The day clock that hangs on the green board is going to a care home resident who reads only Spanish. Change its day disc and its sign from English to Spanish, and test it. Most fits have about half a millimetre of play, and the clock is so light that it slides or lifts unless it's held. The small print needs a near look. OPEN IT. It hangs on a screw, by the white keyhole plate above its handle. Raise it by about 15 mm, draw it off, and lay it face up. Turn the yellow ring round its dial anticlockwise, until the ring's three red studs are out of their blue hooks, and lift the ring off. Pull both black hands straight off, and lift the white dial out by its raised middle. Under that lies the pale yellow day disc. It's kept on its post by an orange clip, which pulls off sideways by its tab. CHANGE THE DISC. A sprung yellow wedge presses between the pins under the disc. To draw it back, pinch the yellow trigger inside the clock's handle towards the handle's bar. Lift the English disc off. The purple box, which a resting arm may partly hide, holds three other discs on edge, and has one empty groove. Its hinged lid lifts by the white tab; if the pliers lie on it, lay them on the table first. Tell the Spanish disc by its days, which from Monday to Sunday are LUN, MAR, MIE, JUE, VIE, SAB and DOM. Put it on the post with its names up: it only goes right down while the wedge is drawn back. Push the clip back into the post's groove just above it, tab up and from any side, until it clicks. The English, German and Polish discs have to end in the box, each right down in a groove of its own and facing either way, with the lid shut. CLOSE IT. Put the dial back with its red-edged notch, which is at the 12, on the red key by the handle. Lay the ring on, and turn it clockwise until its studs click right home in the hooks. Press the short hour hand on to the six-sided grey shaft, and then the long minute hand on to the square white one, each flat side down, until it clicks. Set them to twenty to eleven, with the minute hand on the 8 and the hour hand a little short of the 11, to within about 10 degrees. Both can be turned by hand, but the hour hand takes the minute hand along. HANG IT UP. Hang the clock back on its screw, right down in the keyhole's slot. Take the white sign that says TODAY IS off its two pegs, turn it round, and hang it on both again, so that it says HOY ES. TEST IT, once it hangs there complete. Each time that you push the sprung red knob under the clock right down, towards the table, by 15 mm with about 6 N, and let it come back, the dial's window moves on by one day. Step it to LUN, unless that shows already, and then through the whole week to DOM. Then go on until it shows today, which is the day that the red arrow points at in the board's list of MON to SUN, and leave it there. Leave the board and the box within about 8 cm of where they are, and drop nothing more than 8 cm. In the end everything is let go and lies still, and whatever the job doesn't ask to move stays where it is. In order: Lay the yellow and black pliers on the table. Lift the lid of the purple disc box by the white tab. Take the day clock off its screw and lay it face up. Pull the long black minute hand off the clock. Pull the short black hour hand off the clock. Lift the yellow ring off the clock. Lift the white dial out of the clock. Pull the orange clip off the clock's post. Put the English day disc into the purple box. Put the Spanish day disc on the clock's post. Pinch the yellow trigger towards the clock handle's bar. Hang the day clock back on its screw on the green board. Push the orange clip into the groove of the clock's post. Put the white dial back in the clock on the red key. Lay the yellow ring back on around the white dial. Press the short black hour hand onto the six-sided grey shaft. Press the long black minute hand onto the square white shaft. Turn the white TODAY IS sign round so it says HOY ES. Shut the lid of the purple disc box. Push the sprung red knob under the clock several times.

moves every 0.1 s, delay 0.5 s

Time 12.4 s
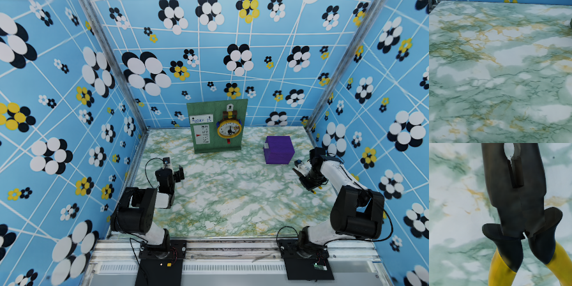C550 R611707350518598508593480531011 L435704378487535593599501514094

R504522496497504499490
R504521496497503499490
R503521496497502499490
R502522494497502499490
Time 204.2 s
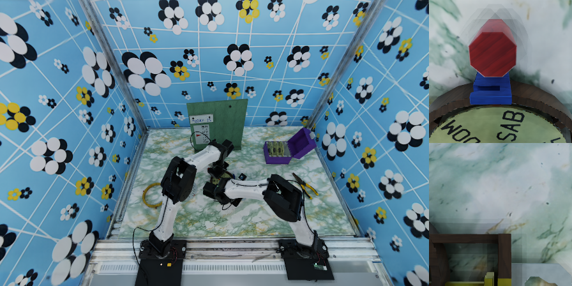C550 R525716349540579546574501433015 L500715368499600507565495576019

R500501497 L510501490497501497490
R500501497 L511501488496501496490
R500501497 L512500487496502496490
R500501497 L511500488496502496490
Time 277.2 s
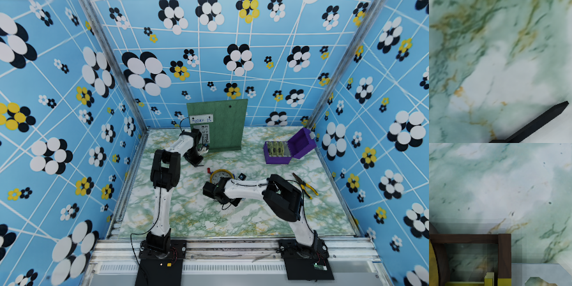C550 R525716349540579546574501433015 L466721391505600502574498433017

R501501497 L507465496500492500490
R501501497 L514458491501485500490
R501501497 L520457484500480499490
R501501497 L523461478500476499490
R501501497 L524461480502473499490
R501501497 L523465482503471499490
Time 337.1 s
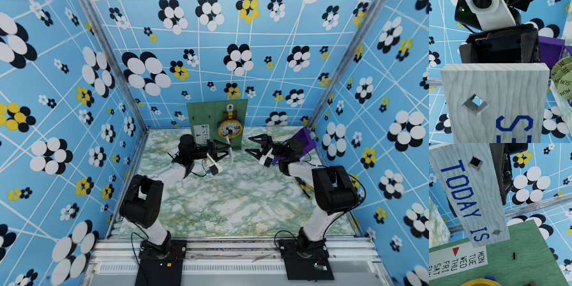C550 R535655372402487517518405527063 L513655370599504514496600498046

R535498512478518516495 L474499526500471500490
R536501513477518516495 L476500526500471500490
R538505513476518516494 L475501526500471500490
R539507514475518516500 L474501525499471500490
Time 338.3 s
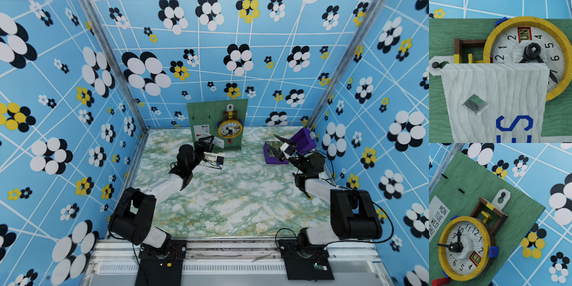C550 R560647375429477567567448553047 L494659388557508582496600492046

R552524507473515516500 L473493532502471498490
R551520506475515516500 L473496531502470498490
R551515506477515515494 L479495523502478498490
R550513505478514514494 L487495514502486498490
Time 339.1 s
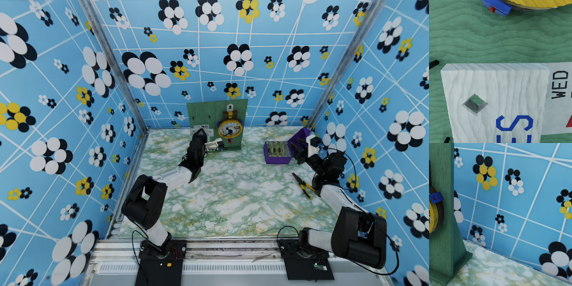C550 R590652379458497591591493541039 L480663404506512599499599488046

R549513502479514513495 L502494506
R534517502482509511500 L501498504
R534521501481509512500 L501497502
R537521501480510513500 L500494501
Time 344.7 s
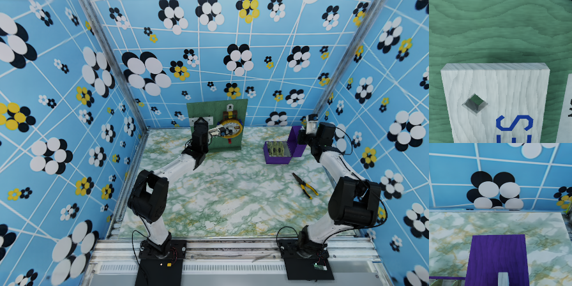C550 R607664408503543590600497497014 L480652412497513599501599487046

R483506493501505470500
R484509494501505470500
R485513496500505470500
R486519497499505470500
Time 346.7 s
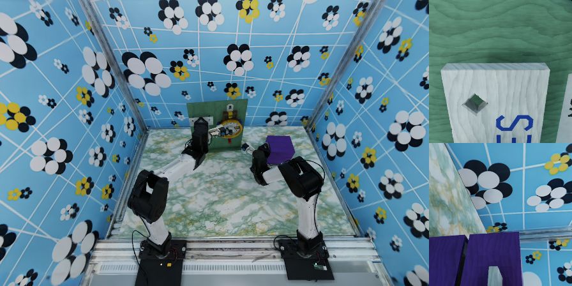C550 R566697408543507590516401500014 L480652412497513599501599487046

R503506495498502497500
R503507495497501497500
R502507496497500498500
R494505485
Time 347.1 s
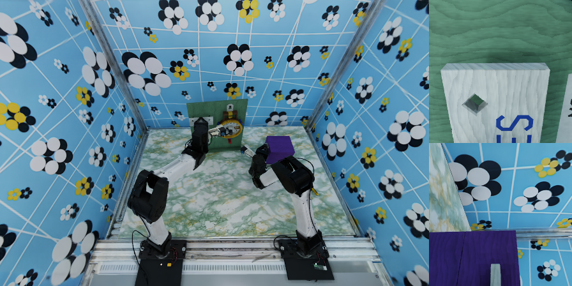C550 R566698408545499589505400496024 L480652412497513599501599487046

R486502473
R481499466
R480492464
R484485464504502503500
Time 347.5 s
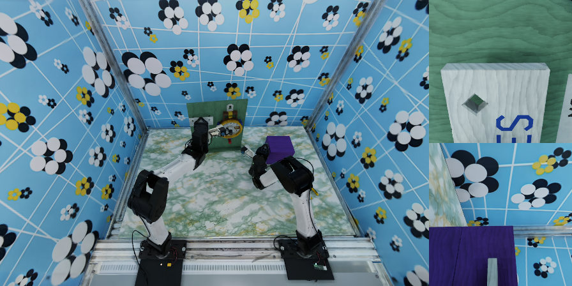C550 R566697407546498589503400496028 L480652412497513599501599487046

R487481466505503504500
R497474466505504504500
R507468467505504504500
R522462473504504504500
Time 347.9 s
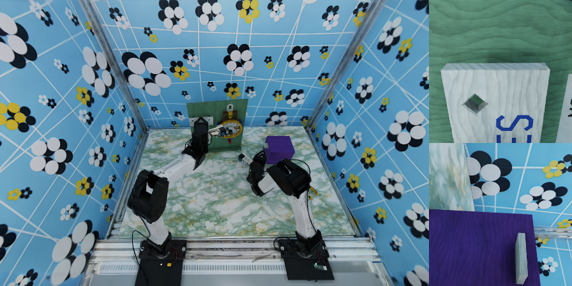C550 R561703398544502590499400503028 L480652412497513599501599487046

R528459481504503504500
R529463488503502503500
R521477494
R517485497
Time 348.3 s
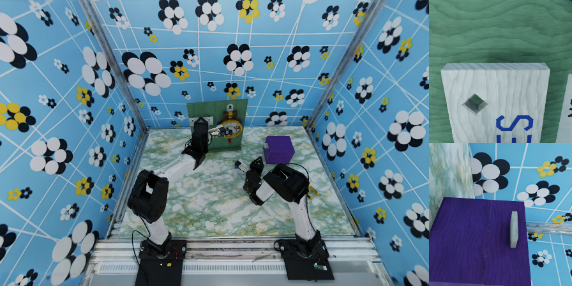C550 R556702386544501590498400502028 L480652412497513599501599487046

R513489498498498499500
R513487497
R512486498
R508489499
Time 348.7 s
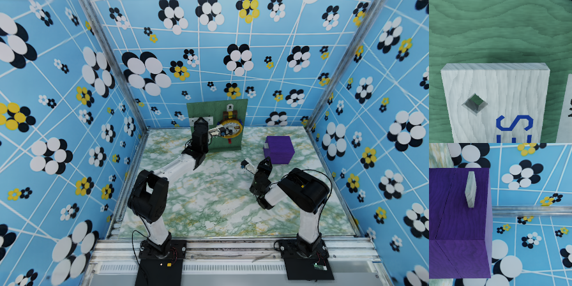C550 R564689379547498588503400497028 L480652412497513599501599487046

R507492500
R506493500
R507492500
R507492499
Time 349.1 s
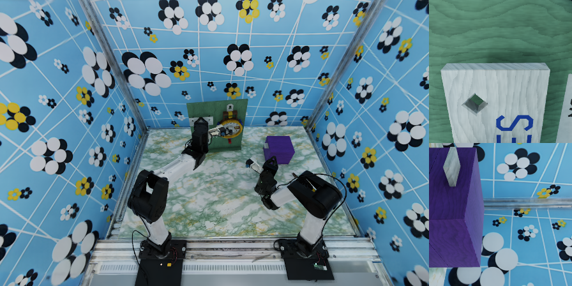C550 R569686377548498588502400497028 L480652412497513599501599487046

R506493500
R504495501
R502497502
R501498501
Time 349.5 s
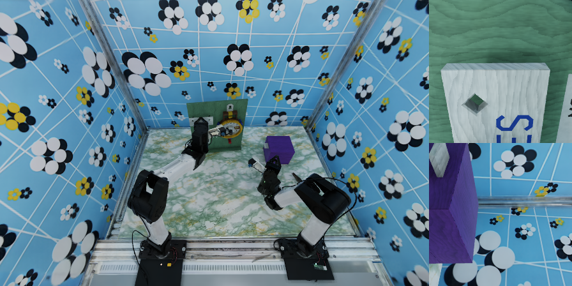C550 R571683377548498588502400497028 L480652412497513599501599487046

R501498501
R501498501
R501497501
R501497501
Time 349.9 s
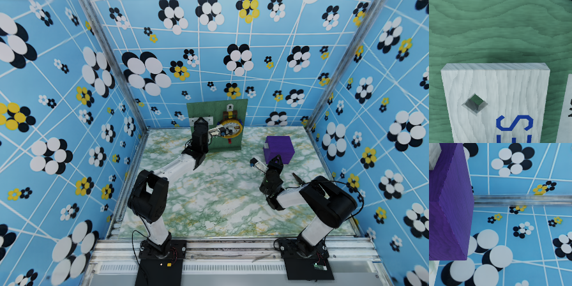C550 R573682376548499588502400497028 L480652412497513599501599487046

hold
hold
hold
hold
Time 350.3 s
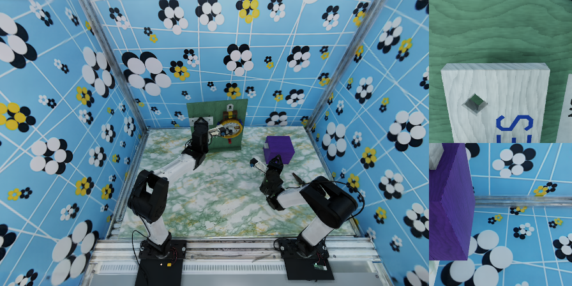C550 R573682376547499588502400498028 L480652412497513599501599487046

hold
hold
L501500502
L501500504
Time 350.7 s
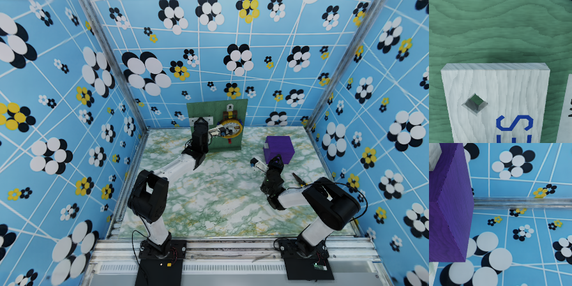C550 R573681376546499589502400498028 L480652412497513599501599487046

L502500506
L502501507
L501502508
L500503509
L500502507
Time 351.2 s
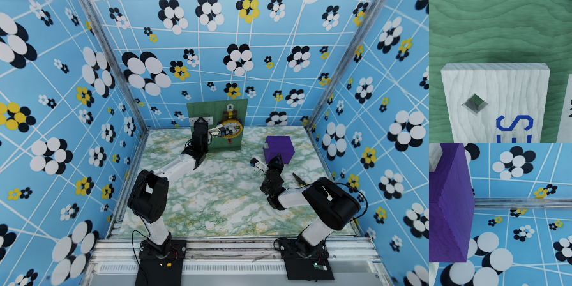C550 R573681376546500589502400498028 L480652412497513599501599487046

L499502508
L499502508
L500502507
L500502507
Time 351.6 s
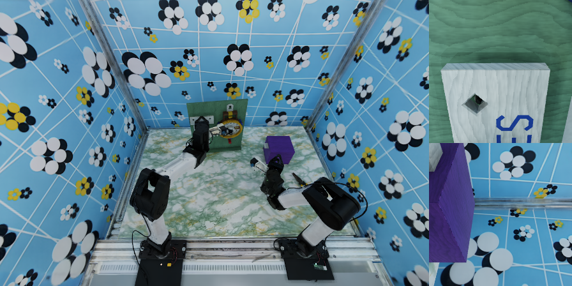C550 R573681376546500589502400498028 L481652415497512599501599488046

L500502508
L500502507
L500502505
L500502503
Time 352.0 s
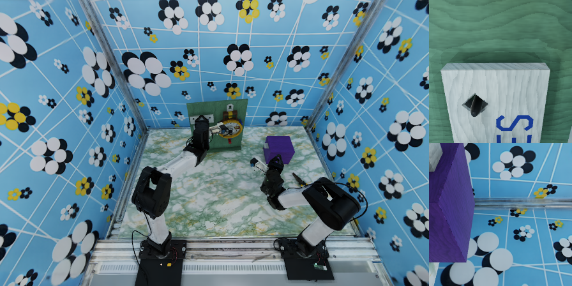C550 R573681376546500589502400498028 L481652417497512599501599488046

L501502503
L500500500500500500490
hold
hold
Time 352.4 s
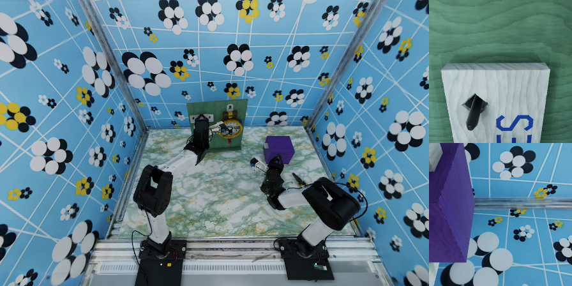C550 R573681376546500589502400498028 L481652418496512599501599488046

hold
L500500500500500500536
L500500500500500500536
L500500500500500500531
hold
L499502500
L499502500
L499502500
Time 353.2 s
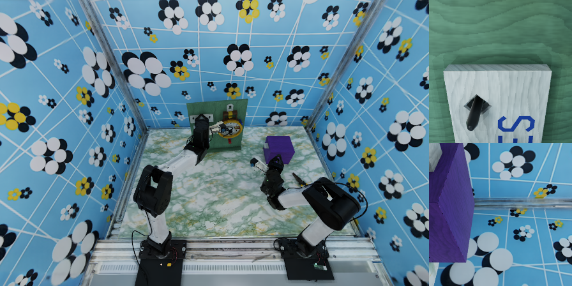C550 R573681376546499589502400498028 L481652419496512599501599488064

L497502489
L496502481
L495503475
L495497477
L496489479502501499500
L497488479
L497492479
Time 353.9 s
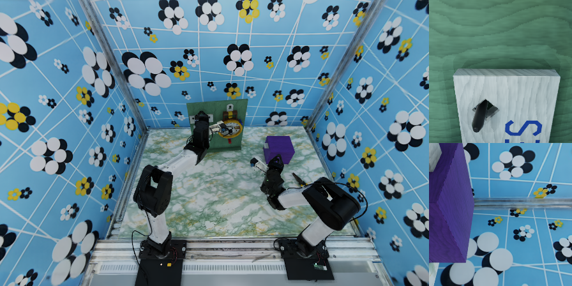C550 R573681376546499589502400498028 L481651419497512599501599488080

L499494480
L499495482
L499495482
L498495482
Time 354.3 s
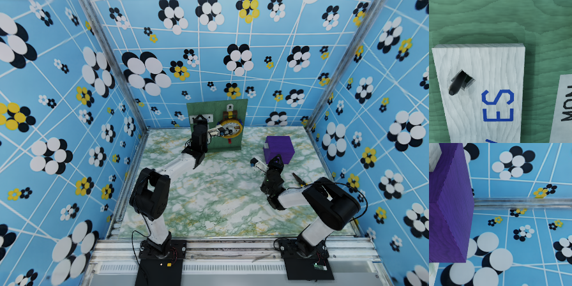C550 R573681376546499589502400498028 L479654414497514599500599486080

L498494483
L499495486
L499495489
L499497490
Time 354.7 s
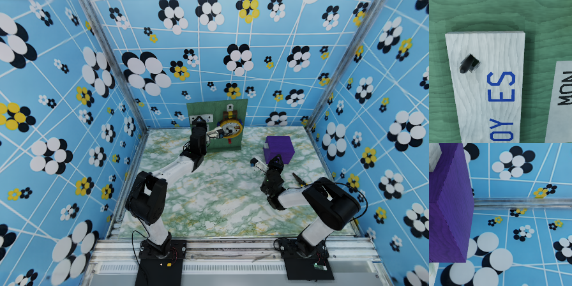C550 R573681376546499589502400498028 L478653410498513599500599487080

L498497490
L498497490
L499496492
L499496496
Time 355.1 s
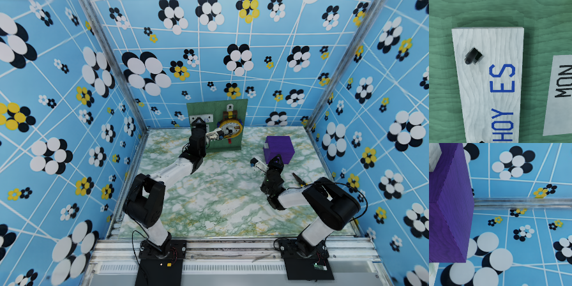C550 R573681376546499589502400498028 L478653408498513599501599487080

hold
L499502500
L500502500
hold
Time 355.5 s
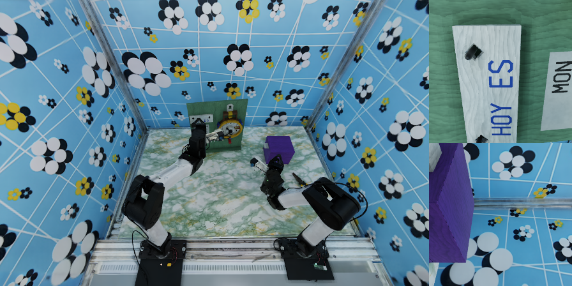C550 R573681376546499589502400498028 L478653407498513599501599487080

hold
hold
L509511493499505500488
L519521486500510500488
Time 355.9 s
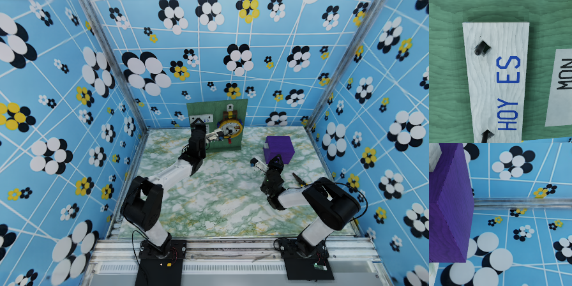C550 R573681376546499589502400498028 L478652406497512599501599488080

L521522484500511500493
L526522487502514499485
L528518489504515498485
L531522489505517498492
L526516493504513499500
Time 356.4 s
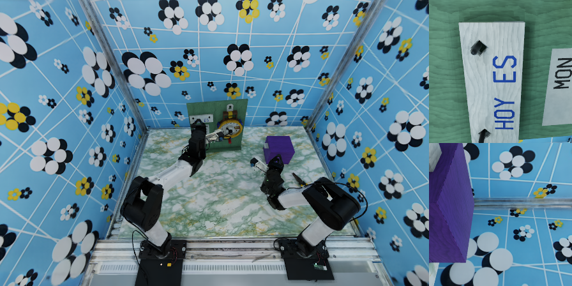C550 R573681376546499589502400498028 L478654405498513599500599487073

L527521496504514500484
L529527498503516500484
L531536496503518501491
L533541497502520501500
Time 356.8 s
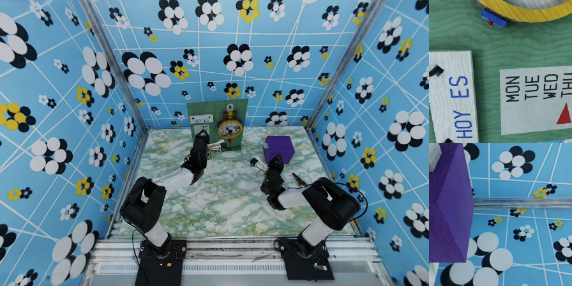C550 R573681376546499589502400498028 L484663399510514599499599486055

L534539499503521501500
L532533500505520500500
L530533504505521500500
L527532505505521500500
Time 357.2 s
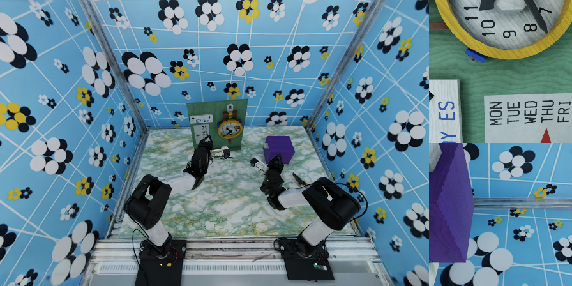C550 R573681376546499589502400498028 L491670397522511597500599489040

L524529507505519500500
L518516508505515499500
L519504512506512498500
L518497515506509498500
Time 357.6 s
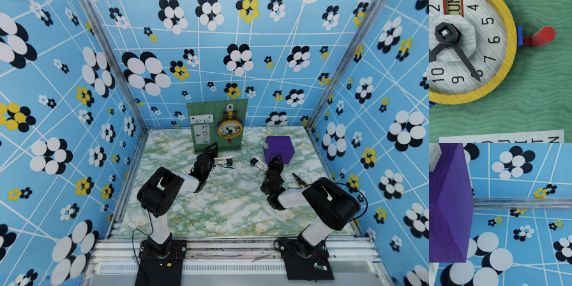C550 R573681376546499589502400498028 L499683396539511592498599489039

L517501516505507499500
L513507514503505501500
L510510512502504502500
L508510511501504502500
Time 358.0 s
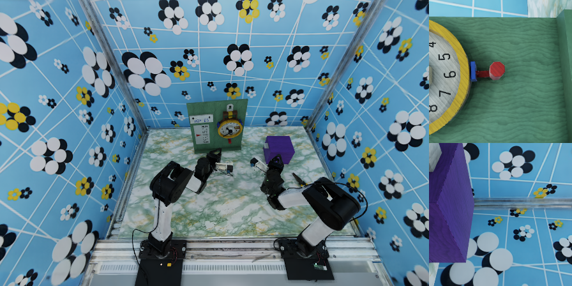C550 R573681376546499589502400498028 L504695397551512585496599488039

L508509511501504502500
L507509511501503502500
L507512512500503502500
L505513510500503502500
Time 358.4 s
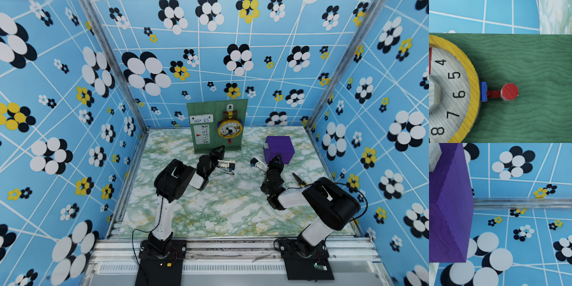C550 R573681376546499589502400498028 L509693401557507582498600493039

L504512508499502502500
L502511506499502502500
L501510505
L502510505
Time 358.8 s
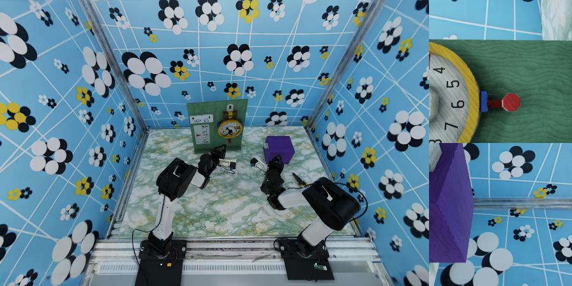C550 R573681376546499589502400498028 L511693403559505581499600495039

L501510505
L501509504
L500507502
L501504501
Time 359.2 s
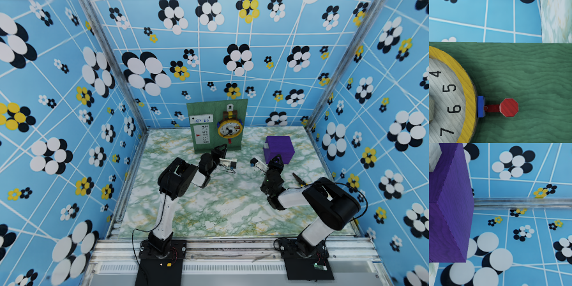C550 R573681376546499589502400498028 L512694404559505580499600495039

L501503500
L500502500
L500503500
L500502500
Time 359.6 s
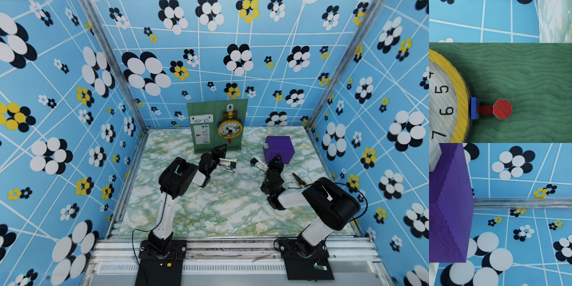C550 R573681376546499589502400498028 L512695405560506580498600495039

hold
hold
hold
hold
L506501507
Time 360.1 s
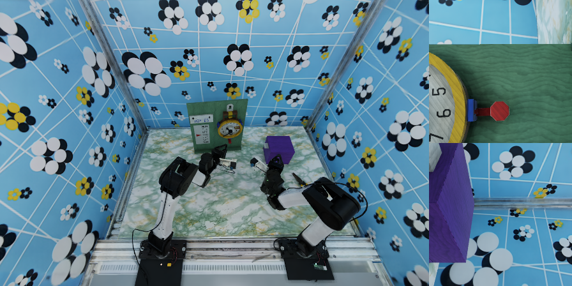C550 R573681376546499589502400498028 L513696405560506579497600495039

L510502513
L511503514
L510504512
L509505510500500500500
L508504509
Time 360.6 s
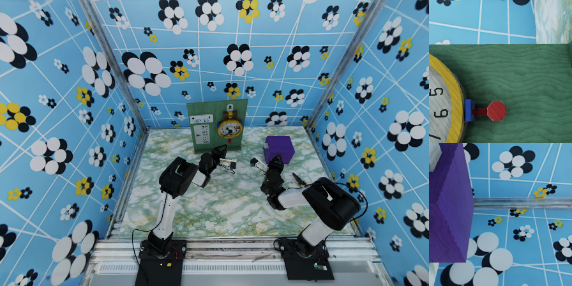C550 R573681376546499589502400498028 L513696405560507579497600494039

L507503507
L506502504
L506500505
L507500505
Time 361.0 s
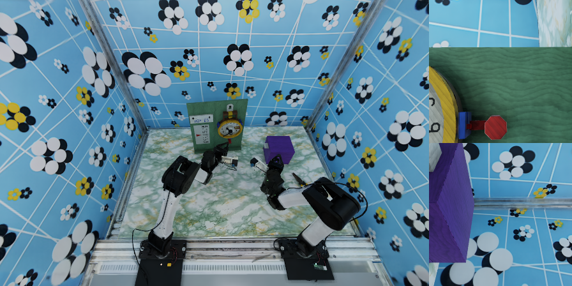C550 R573681376546499589502400498028 L515697410561506579497600495039

L508501506
L507501504
L505502501
L504502499
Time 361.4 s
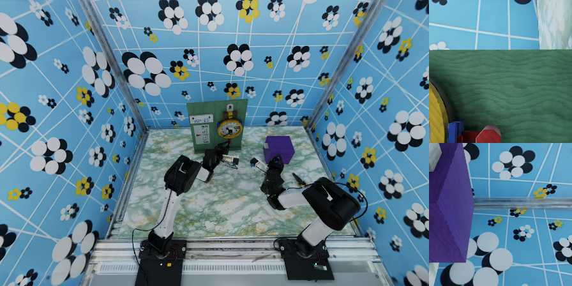C550 R573681376546499589502400498028 L517698413561505579497600495039

L504501498
L504501498
L503500498
L503500499
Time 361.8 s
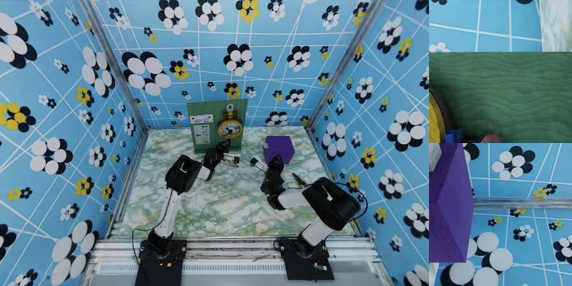C550 R573681376546499589502400498028 L518697415561505579498600495039

hold
hold
hold
hold
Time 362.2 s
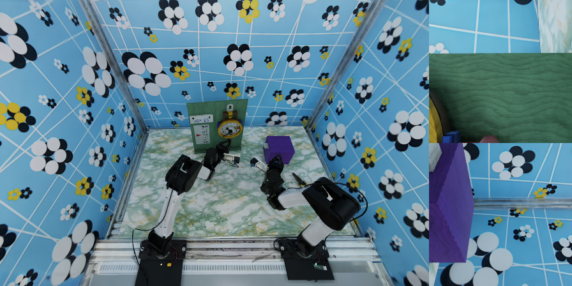C550 R573681376546499589502400498028 L519698415561506579497600495039

L499510502497500501489
L498521503494500503489
L497535501491500505494
L495548497488500506500
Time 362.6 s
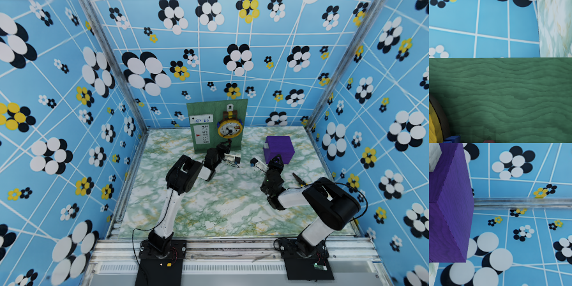C550 R573681376546499589502400498028 L519698414561506579497600495039

L494563494484500508500
L493565493483500509500
L492575490480500511500
L490582486477500512500
